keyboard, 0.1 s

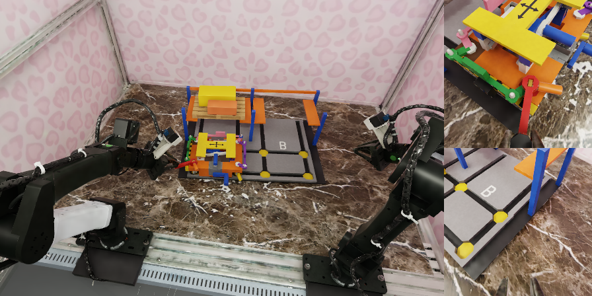R 418 607 551, -50 58 65, 79 0 61, 19. L -146 652 536, 65 64 41, 52 2 -85, 17. Camera 746, 0 74 67, 100 0 0

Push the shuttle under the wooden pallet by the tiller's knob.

L> d2 s2 x5
